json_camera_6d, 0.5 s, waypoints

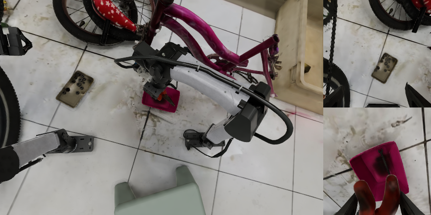R -23 -76 621, -15 20 97, 59 -77 25, 59. L -415 -173 398, -14 -28 95, 99 -1 14, 92. Camera 721, 13 -22 -97
{"right": {"position": [-0.023, -0.076, 0.621], "rotation": [-0.792, -0.610, 0.005, 0.592, -0.767, 0.246], "gripper": 0.059}, "left": {"position": [-0.415, -0.173, 0.398], "rotation": [0.024, -0.960, -0.277, 0.990, -0.015, 0.139], "gripper": 0.092}}

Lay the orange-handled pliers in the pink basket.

{"right": {"position": [-0.036, -0.069, 0.652], "rotation": [-0.854, -0.520, -0.037, 0.496, -0.833, 0.245], "gripper": 0.017}, "left": {"position": [-0.415, -0.173, 0.398], "rotation": [0.025, -0.960, -0.278, 0.990, -0.014, 0.139], "gripper": 0.092}}
